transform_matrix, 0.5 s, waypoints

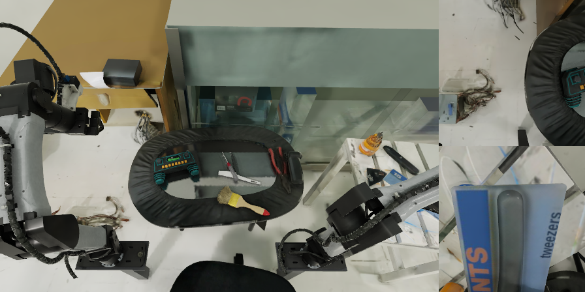R 88 -534 268, 10 -21 -97, -64 74 -22, 42. L 271 355 312, 46 -1 -89, -1 -100 0, 93. Camera -163 -11 872, 56 -1 -83, 0 -100 1
right matrix: -0.763 -0.639 0.095 0.088 -0.643 0.736 -0.213 -0.534 0.066 -0.224 -0.972 0.268; gripper: 0.042
left matrix: 0.888 -0.008 0.460 0.271 -0.007 -1.000 -0.005 0.355 0.460 0.002 -0.888 0.312; gripper: 0.093

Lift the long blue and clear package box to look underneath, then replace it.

right matrix: -0.762 -0.641 0.092 0.095 -0.644 0.734 -0.215 -0.544 0.070 -0.223 -0.972 0.250; gripper: 0.038
left matrix: 0.888 -0.008 0.460 0.271 -0.006 -1.000 -0.006 0.355 0.461 0.002 -0.888 0.312
